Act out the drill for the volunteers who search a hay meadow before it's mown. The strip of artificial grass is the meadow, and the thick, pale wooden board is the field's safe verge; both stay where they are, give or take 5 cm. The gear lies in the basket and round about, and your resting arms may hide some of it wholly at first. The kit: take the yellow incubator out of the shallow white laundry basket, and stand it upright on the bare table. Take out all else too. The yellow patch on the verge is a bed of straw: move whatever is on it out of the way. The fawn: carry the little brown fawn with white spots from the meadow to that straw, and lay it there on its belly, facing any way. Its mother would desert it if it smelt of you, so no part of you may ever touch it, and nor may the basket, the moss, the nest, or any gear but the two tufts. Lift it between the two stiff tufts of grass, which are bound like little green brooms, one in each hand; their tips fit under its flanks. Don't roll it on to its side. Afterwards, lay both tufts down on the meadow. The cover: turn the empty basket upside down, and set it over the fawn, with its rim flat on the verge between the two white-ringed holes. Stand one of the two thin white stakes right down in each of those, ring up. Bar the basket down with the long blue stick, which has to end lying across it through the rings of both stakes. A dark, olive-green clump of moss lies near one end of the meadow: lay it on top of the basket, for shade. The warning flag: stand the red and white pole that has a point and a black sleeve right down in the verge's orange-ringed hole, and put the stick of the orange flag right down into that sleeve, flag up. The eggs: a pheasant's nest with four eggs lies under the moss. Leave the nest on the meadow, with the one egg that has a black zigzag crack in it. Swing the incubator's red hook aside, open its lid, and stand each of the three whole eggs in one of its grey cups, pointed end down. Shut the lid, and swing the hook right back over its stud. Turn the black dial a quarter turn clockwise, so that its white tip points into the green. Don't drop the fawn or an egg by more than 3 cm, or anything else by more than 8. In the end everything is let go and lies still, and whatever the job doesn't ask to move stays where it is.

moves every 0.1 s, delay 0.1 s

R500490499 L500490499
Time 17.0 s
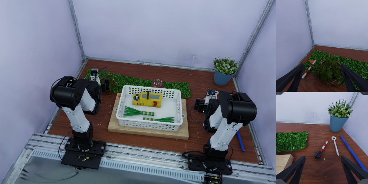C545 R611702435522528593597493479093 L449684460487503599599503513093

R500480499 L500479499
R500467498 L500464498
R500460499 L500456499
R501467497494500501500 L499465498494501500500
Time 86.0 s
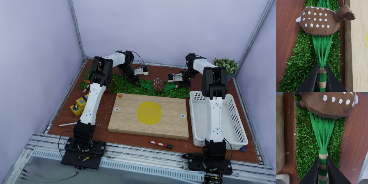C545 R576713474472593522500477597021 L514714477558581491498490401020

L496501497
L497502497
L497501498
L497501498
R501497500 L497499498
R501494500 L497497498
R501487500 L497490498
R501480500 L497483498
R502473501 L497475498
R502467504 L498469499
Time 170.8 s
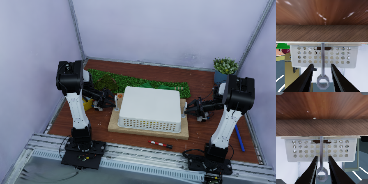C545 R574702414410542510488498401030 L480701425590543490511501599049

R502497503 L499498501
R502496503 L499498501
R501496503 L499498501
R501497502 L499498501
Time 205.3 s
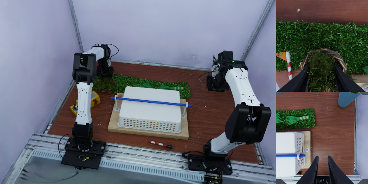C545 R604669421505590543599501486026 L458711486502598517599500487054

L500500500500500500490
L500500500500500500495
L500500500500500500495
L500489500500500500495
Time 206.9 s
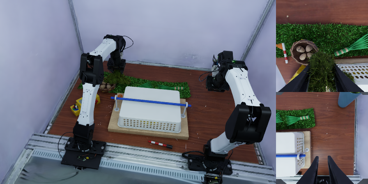C545 R604669421505590543599501486026 L481692477502599514599500483054

L533471475503496499500
L531472475503496499500
L531474474503496500500
L533474475504496500500
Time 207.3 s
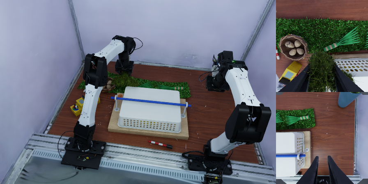C545 R604669421505590543599501486026 L493690470502599513599500483054

L531473476504496499500
L532473476505496498500
L532474476505496498500
L530476477504496499500
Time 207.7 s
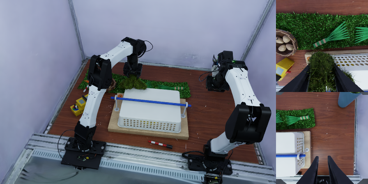C545 R604669421505590543599501486026 L506689463502599513599501483054

L531477476504496498500
L531481476504496499500
L529488476503496500500
L527492477502496500500
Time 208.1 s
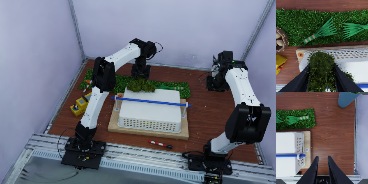C545 R604669421505590543599501486026 L517685455503599515599500483054

L524497481502496500500
L519501485501496501500
L511501492501496501500
L505504497501496501500
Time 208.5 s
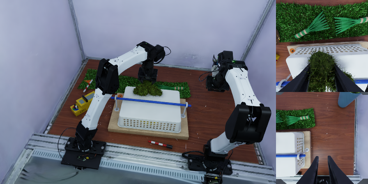C545 R604669421505590543599501486026 L525687448503599515599500484054

L500505501502497500500
L499507501502497500500
L498506501502498500500
L500499503503498499500
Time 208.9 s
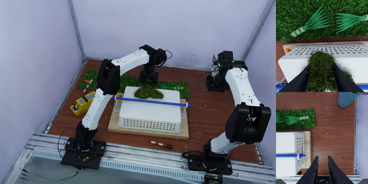C545 R604669421505590543599501486026 L525692448501599513599501485054

L500496504504498498500
L500495503504499499500
L499497501503499499500
L498496501503499499500
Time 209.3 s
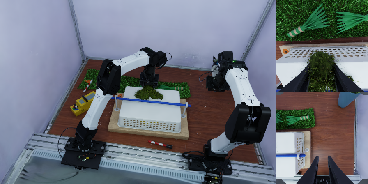C545 R604669421505590543599501486026 L526694448501599514599501485054

L498494501504499499500
L498494501503499499500
L498494501503499500500
L498494501
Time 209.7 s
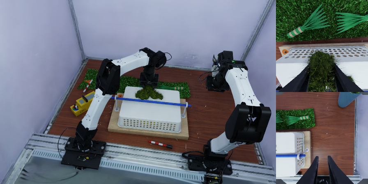C545 R604669421505590543599501486026 L526694448502599515599500485054

L498495501
L498494501
L498495501
L498495501
L498495501
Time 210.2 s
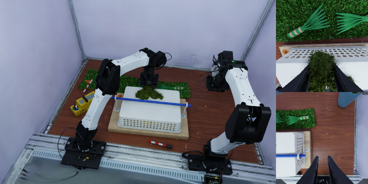C545 R604669421505590543599501486026 L526694448502599516599500486054

L498495501
L498495501
L499496500
L500496499
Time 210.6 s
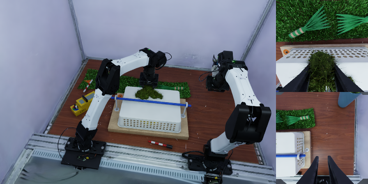C545 R604669421505590543599501486026 L525694449501599517599501486054

L500496499
L500497499
L500497499
L500498499
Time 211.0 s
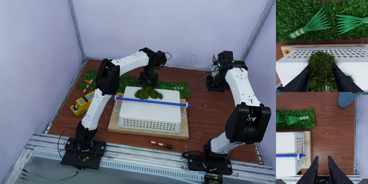C545 R604669421505590543599501486026 L525693449502598518599501486054

hold
hold
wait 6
L502499499499500499519
L501499500500500499519
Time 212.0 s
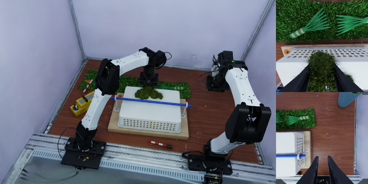C545 R604669421505590543599501486026 L525693449502598517599501486060

L501499500500500500512
hold
hold
hold
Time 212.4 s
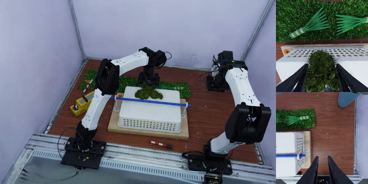C545 R604669421505590543599501486026 L525692449502598517599500486071

L500492500
L500482500
L499469499
L496466497
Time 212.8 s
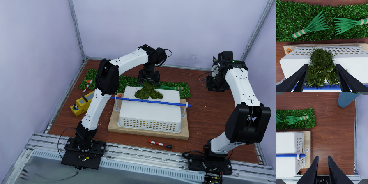C545 R604669421505590543599501486026 L526684449506598520599497486071

L481478492497495504460
L466494489496490506460
L467510488494490507471
L462504491498487504492
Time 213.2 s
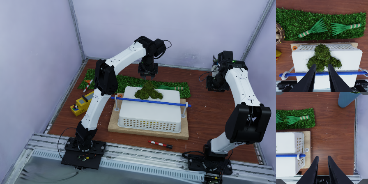C545 R604669421505590543599501486026 L521677446503598518600499491029

L461497496503485501495
L459498496504484500500
L459501499506483499500
L460507501507483499500
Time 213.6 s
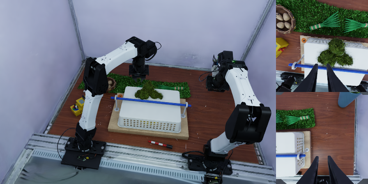C545 R604669421505590543599501486026 L508674442501598520600498504024

L459513501506483499500
L460516502507482499500
L461517503507482498500
L460518503508482498500
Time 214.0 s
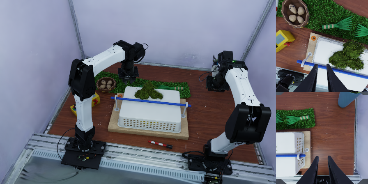C545 R604669421505590543599501486026 L494678439498597523598497521024

L472514505507487499500
L471515505507487499500
L469516504507486499500
L460521501506484499500
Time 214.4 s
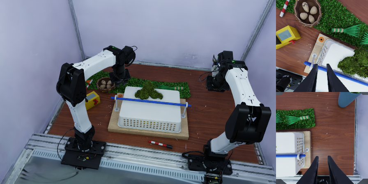C545 R604669421505590543599501486026 L484681438498596527594493533024

L467516502505486499500
L470517503506487499500
L470521503506488499500
L463528500506486499500
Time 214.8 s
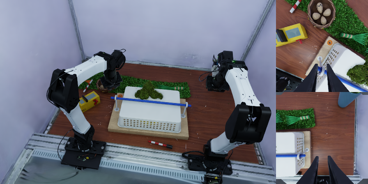C545 R604669421505590543599501486026 L473686436496595531589489545024

L469522502505488499500
L473523503506489499500
L475525505506490499500
L474529502505490499500
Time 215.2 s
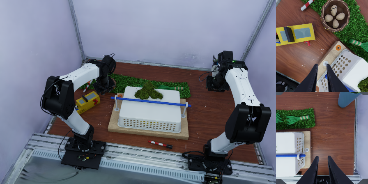C545 R604669421505590543599501486026 L462693434494594534582485555024

L476526502504491499500
L485518505504495499500
L489515506504496499500
L492515505503498499500
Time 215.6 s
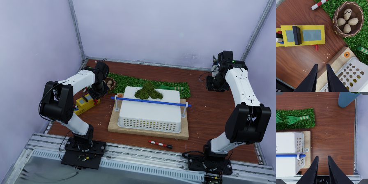C545 R604669421505590543599501486026 L456698434492593536576483562024

L491516502502498499500
L492515501
L493514501502499500500
L494513501
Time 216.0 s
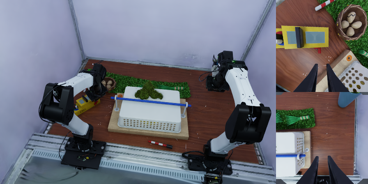C545 R604669421505590543599501486026 L453701434492593537574481564024

L494513501501499500500
L493513501
L495512501
L497510501
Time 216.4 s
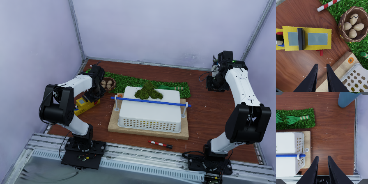C545 R604669421505590543599501486026 L451703433491592538572480566024

L499508501
L500507501
L500507501
L499507500
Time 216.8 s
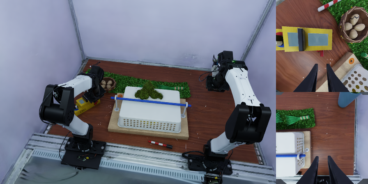C545 R604669421505590543599501486026 L451703434492592538573479565024

L499507500
L499506500
L500504500
L500502500
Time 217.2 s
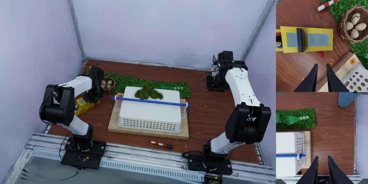C545 R604669421505590543599501486026 L451704434492592539573479565024

hold
hold
hold
L499506502500499500500
L499511504
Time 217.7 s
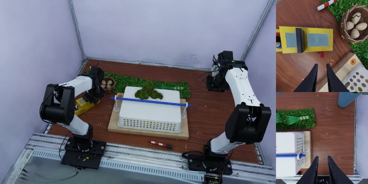C545 R604669421505590543599501486026 L451705434492592538573480565024

L499511504
L499509506
L499506508
L499507508
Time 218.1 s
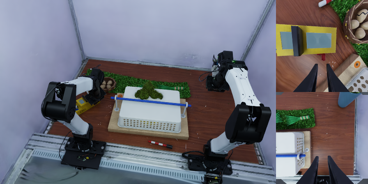C545 R604669421505590543599501486026 L450709435491592537573481566024

L499508506
L499507506
L500506506
L500505506
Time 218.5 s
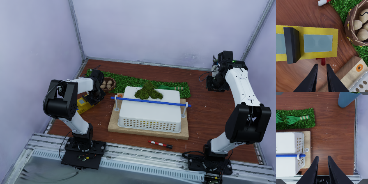C545 R604669421505590543599501486026 L450712436491592537573481566024

L500503504
L500501503
hold
hold
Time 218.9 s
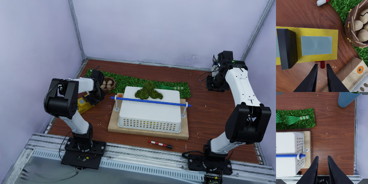C545 R604669421505590543599501486026 L450712437491592538573480565024

hold
hold
L500500500500500500484
L500500500500499500484
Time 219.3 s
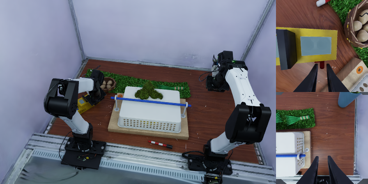C545 R604669421505590543599501486026 L450712437491592538573480565016

L500500500500500500493
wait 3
L501501500496499504500
L501502501493499508500
L501502502488498514500
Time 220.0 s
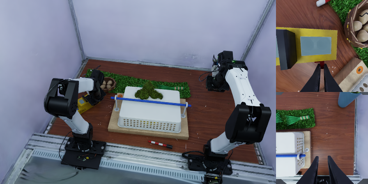C545 R604669421505590543599501486026 L450712438489593536573483566010

L501503501485498517500
L501503500484498519500
L501504499483498519500
L500504498483498519500
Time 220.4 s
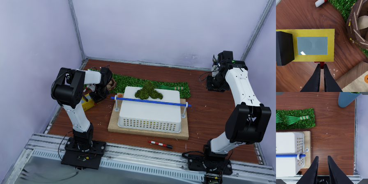C545 R604669421505590543599501486026 L451713439472594521575507566010

L500504498483498520500
L500504498483498520500
L499504497483498520500
L499503497486498517500
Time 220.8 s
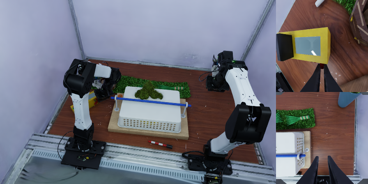C545 R604669421505590543599501486026 L452715440454589504571534562010

L498502496488498513500
L498501496493498508500
L498500496496498505500
L498500496498498503500
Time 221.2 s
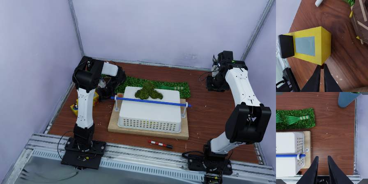C545 R604669421505590543599501486026 L453715441446584498567545559010

L498500496498498503500
L498500496498498503500
L498500496498498503500
L498500496498498503500
L498499496
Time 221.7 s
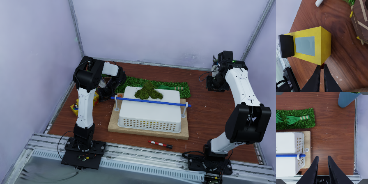C545 R604669421505590543599501486026 L453715441445584497566546559010

L498499496
L498499496
L498499497
L499499497
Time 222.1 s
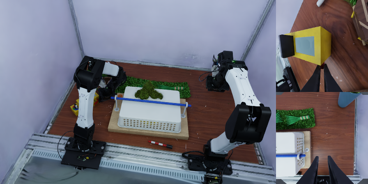C545 R604669421505590543599501486026 L453716440444583496565546560010

L499499497
L499499497
L499499498
hold
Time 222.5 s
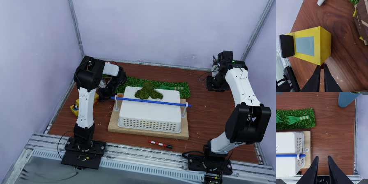C545 R604669421505590543599501486026 L453716440444583495565547560010

hold
hold
hold
hold
L500499500500501500518
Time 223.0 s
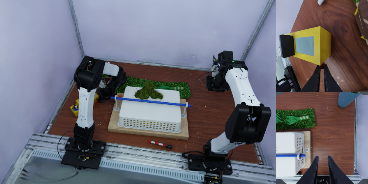C545 R604669421505590543599501486026 L452716440444583495564547560010

L500499500500501500518
L500500501501501499511
L501500503
L501500503
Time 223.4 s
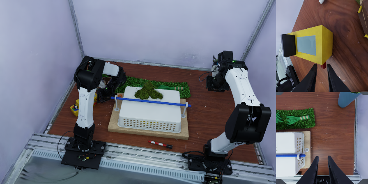C545 R604669421505590543599501486026 L452715439443582493564549559028

L502500504
L507492504
L512484504
L515470505505501499500
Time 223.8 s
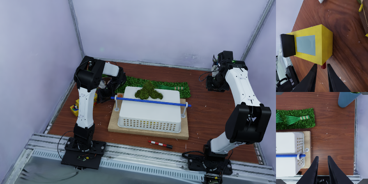C545 R604669421505590543599501486026 L452715439443582494565549558028

L518458506507502499500
L505447507518506501500
L491440507527510503500
L478446505535512507500
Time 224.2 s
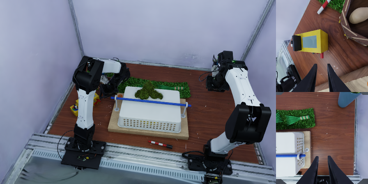C545 R604669421505590543599501486026 L456703440445583508569540560028

L473457508539513509500
L473471508541511511500
L475476509543509512500
L477481508543505511500
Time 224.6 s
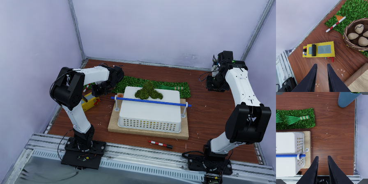C545 R604669421505590543599501486026 L446695436442570541574525562028

L479484506542502509500
L482492505538499507500
L485499503534498506500
L490498505528497504500
